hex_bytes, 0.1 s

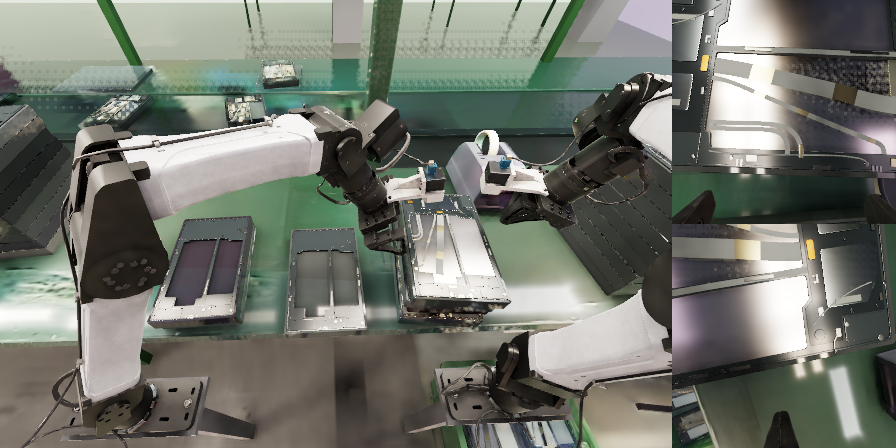R 324 386 336, -31 94 14, 22 -7 97, 0. L 117 403 323, 58 82 -4, -3 -3 -100, 94. Camera 557, 0 77 64, 100 -1 0

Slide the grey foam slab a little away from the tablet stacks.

800800800800800800FFF8008008007F87FC80000B
